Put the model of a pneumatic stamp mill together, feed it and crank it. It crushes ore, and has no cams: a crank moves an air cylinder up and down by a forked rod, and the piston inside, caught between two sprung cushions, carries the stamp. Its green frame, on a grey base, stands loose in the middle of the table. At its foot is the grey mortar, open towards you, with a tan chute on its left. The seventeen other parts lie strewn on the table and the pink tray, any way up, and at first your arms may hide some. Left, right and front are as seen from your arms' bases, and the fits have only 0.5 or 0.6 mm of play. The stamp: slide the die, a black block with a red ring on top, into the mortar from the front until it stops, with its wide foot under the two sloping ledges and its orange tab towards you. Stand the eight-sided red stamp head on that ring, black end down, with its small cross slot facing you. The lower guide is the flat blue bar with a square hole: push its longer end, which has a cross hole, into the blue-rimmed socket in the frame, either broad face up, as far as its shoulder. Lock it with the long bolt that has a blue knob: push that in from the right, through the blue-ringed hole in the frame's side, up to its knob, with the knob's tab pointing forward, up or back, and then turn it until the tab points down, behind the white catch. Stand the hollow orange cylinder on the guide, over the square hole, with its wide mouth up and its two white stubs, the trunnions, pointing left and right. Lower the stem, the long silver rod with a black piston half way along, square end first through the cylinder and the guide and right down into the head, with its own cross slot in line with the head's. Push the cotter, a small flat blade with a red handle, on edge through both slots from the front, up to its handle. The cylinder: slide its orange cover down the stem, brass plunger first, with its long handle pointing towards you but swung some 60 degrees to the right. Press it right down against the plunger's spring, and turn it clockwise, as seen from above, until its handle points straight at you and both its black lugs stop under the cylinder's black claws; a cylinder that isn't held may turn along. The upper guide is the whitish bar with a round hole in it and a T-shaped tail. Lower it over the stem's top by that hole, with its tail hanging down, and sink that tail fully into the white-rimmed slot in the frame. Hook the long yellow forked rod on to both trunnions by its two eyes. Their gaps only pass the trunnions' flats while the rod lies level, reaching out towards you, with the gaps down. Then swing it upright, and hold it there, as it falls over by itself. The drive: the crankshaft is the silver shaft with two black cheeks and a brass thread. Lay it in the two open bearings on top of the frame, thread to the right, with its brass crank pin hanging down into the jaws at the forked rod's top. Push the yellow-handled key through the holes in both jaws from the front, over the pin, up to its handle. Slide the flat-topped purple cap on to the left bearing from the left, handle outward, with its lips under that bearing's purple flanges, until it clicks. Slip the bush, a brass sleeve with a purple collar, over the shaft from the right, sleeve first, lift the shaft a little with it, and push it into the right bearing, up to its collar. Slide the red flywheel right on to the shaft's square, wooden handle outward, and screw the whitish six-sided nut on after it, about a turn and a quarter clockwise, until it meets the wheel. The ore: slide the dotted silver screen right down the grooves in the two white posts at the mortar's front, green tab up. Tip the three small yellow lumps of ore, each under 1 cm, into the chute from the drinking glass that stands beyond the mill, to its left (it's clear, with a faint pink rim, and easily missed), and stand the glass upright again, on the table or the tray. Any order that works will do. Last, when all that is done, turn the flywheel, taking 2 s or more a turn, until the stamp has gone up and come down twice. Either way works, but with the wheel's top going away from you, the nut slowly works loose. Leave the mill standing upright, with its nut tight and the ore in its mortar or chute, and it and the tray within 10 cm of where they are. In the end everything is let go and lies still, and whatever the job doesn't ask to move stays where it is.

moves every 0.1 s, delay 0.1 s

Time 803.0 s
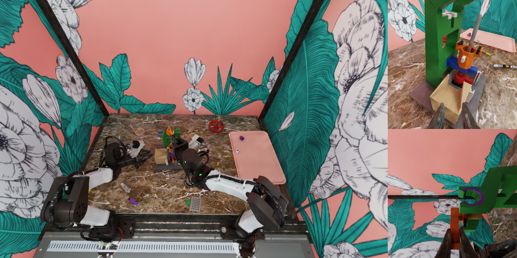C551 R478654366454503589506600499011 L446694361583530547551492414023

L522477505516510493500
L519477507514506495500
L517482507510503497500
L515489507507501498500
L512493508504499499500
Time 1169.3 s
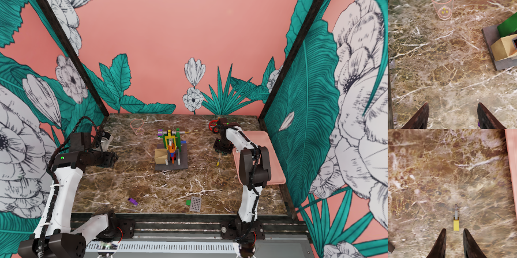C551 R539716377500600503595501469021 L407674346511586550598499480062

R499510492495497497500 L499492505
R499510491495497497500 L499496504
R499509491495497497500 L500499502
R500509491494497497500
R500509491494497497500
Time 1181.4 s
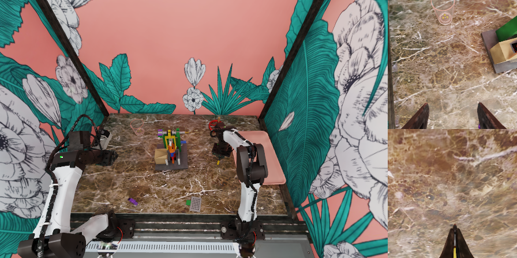C551 R538724374504600497596496472004 L407672348511584552598500480062

R500486503
R500489502
R500490502
R500490502
R500490502
R500490503
R500491503
R500491503
R500491503
R500491503
R500491503
R500491503
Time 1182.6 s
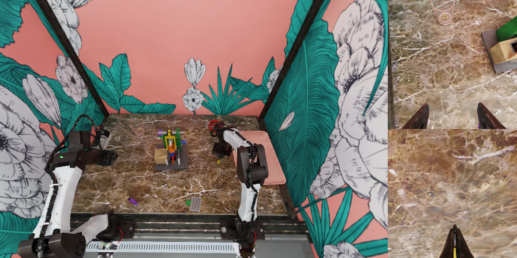C551 R538723374503600497596496472004 L407672348511584552598500480062

R500493502
R500497501
hold
hold
hold
R496496498499502503497 L504495502504503501466
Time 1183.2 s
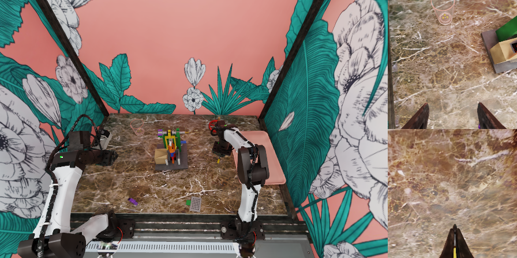C551 R538720375503600499596497472004 L407672348511584552598500480062

R492492497499503507497 L509490504508506502466
R486481494500505513497 L518488503513511503481
R482470492501507518497 L526487502516515503500
R476463488501508522497 L532489499517517503500
R473462484500509525497 L534490500518519502500
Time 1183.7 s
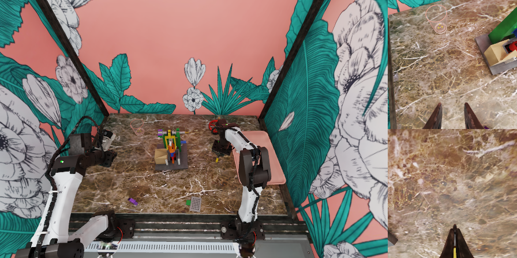C551 R535714373494600500595506470004 L412669347514579559595505471029

R479476486498507520497 L525493502514514501500
R477481483495507520497 L525490503515514501500
R475485479493507522497 L529487503516516502500
R471479482495507525497 L535485501519519503500
R468471487499508528497 L535483500520519503500
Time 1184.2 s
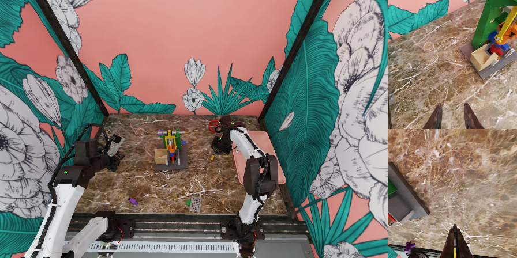C551 R527701369471596503588528462004 L423667344525570567587514453029

R475476494500506522497 L524486502516513502500
R473478493500505522497 L522487504516512502500
R469479492499503522497 L523487504516512502500
R470482491498502520497 L522489502515512502500
R469474491499503523497 L524486501516513502500
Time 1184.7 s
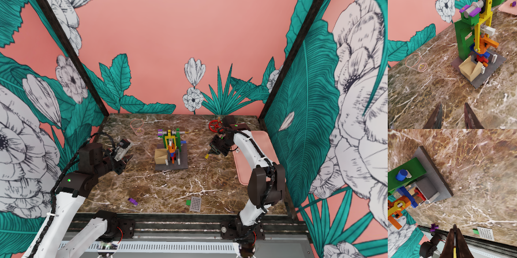C551 R519689365450586507576548457004 L433664342536559572576525441029

R467469490500504525497 L527485501518514502500
R465465488500505528497 L535485498519518502500
R464461489501505529497 L538484497520520502500
R463460492502505529497 L538484498519521501500
R464459494502505529497 L538485499519521501500
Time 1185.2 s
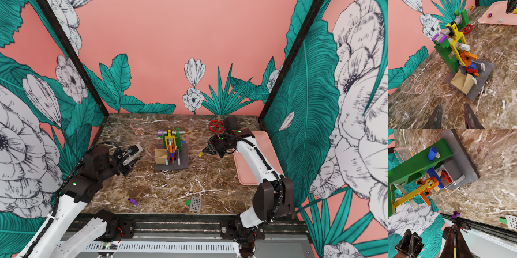C551 R510676360430571513558566452004 L444662339550549571561538431029

R471469498501503523497 L529488500515516500500
R473468499502502523497 L530486499517516500500
R473466499502502523497 L532485499518517501500
R473467496502502523497 L537482497521520501500
R474465495503502522497 L538479496522521501500
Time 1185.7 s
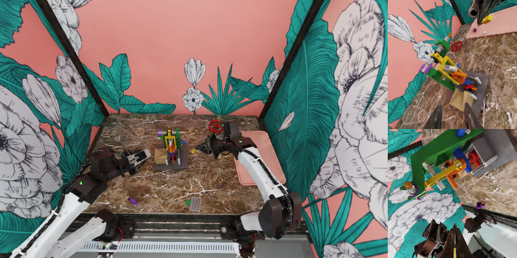C551 R502664357417552520536578449004 L455659337564539566544552427029

R480471500503503519497 L537473495524520499500
R484478504503504515497 L537467494525520498500
R489485507503503512497 L537462494526521498500
R491489507503503509497 L537458494527521498500
R494493507503502506497 L534457494526519497500
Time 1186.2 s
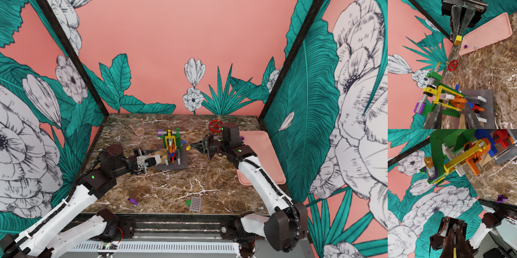C551 R498656355411538524521582447004 L466656336577531556525566430029

R495495506504501504497 L532460493525518496500
R496496506505500503497 L526467493521515496500
R496496507505499503497 L523473494518513497500
R497497506504499502497 L520475500515507497500
R497499505504499502497 L519478506512502496500
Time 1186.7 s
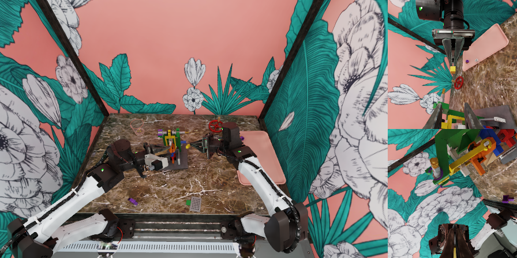C551 R497655357410535527516583446004 L477650335587521544510581442029

R497499505503499501497 L519481509508500495500
R498500505503499501497 L517484511506498495500
R498500505503499501497 L512483509505498494500
R497499505503498501497 L507485505504498495500
R497499504503498502497 L503488502503499496500
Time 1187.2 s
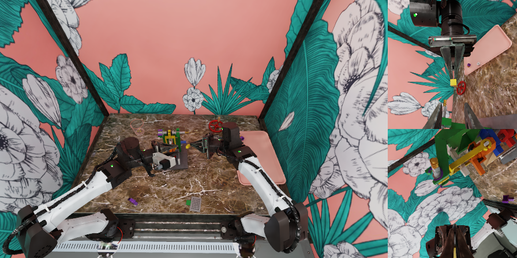C551 R497655357410535527516583446004 L484651338588520543508583445029

R497499504503498502497 L502491501502499497500
R496498503503497502497 L502494500502500497500
R496498503503497502497 L503497500501500498500
R496498502503497502497 L503500500
R496497502503496503497 L503501500500500499500
R496497502503496503497 L502500500
